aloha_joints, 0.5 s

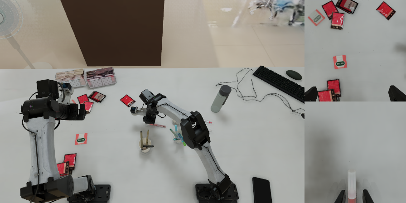R joints 39 137 116 -57 -9 -38, 386 32 31, 6 25 -97, 98 -21 1, 24. L joints 12 77 98 -84 7 11, 276 347 307, 46 -2 -89, -2 -100 1, 95. Camera -128 7 976, 57 -1 -82, -1 -100 0
[0.208, 1.349, 1.716, -1.473, 0.120, 0.191, 1.00, 0.674, 2.396, 2.024, -0.991, -0.155, -0.672, 0.25]

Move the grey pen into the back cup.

[0.208, 1.349, 1.716, -1.473, 0.120, 0.191, 1.00, 0.734, 2.182, 2.001, -1.132, -0.134, -0.308, 0.26]
